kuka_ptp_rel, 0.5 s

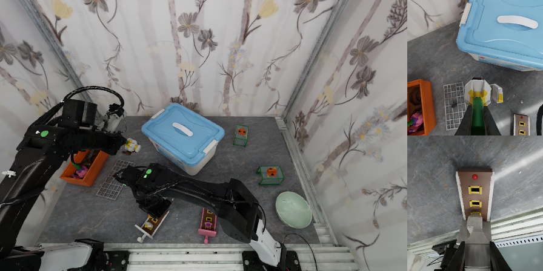R joints 67 123 109 -69 -13 99, 142 120 111, -15 20 -97, -52 -85 -9, 27. L joints -12 78 89 -63 7 13, 333 223 302, 59 -22 -78, -41 -91 -6, 14. Camera -57 -60 803, 63 -1 -77, 0 -100 1

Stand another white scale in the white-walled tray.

R: PTP_REL {A1 0.16, A2 4.22, A3 2.16, A4 -0.20, A5 0.19, A6 0.04}
R: GRIP(24.3)
L: PTP_REL {A1 -0.07, A2 0.01, A3 0.13, A4 -0.21, A5 -0.06, A6 -0.08}
L: GRIP(0.0)
